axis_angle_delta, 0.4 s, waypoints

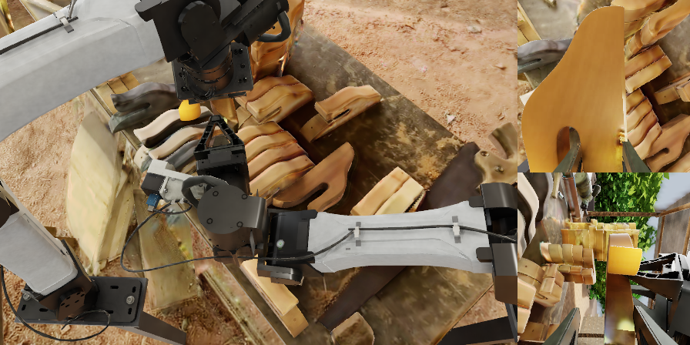R 217 176 197, 98 21 -1, 0 2 100, 50. L 289 181 220, 48 6 -88, 18 -98 3, 34. Camera -97 95 657, 47 3 -88, 4 -100 -2

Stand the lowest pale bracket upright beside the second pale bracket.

right position: 0.7 -0.3 0.0; rotation: -0.06 -0.13 -0.99 1.0; gripper: 0.0
left position: -0.8 0.3 -0.9; rotation: 0.27 0.96 -0.01 1.6; gripper: 0.0
